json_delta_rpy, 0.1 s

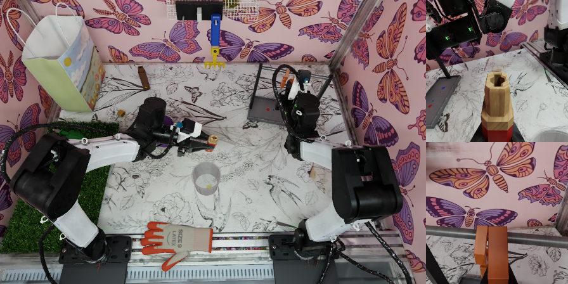R 466 -290 202, 99 -7 -11, -7 -100 -1, 10. L 265 -31 178, -14 -98 -16, -97 16 -18, 20. Camera -93 -21 849, 47 -2 -88, -2 -100 2

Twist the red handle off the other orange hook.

{"right": {"position": {"x": 2.0, "y": -7.8, "z": 0.2}, "rotation": {"roll": 0.0, "pitch": 0.0, "yaw": -0.9}, "grip": 0.00}, "left": {"grip": 0.18}}
